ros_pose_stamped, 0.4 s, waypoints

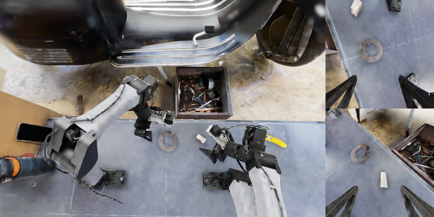R 161 -187 70, 34 62 -70, 78 -61 -16, 91. L 201 46 102, -47 -32 -82, -88 28 39, 91. Camera 87 1 775, 30 1 -95, 2 -100 -1
right_pose: {position: {x: 0.1612, y: -0.1872, z: 0.0702}, orientation: {x: -0.842, y: -0.378, z: -0.307, w: 0.231}}
right_gripper: {position: 0.0912}
left_pose: {position: {x: 0.2010, y: 0.0462, z: 0.1019}, orientation: {x: 0.601, y: -0.742, z: -0.025, w: 0.296}}
left_gripper: {position: 0.0906}

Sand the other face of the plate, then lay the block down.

right_pose: {position: {x: 0.1907, y: -0.1920, z: 0.0997}, orientation: {x: -0.817, y: -0.401, z: -0.370, w: 0.188}}
right_gripper: {position: 0.0917}
left_pose: {position: {x: 0.2010, y: 0.0462, z: 0.1020}, orientation: {x: 0.601, y: -0.742, z: -0.025, w: 0.296}}
left_gripper: {position: 0.0920}
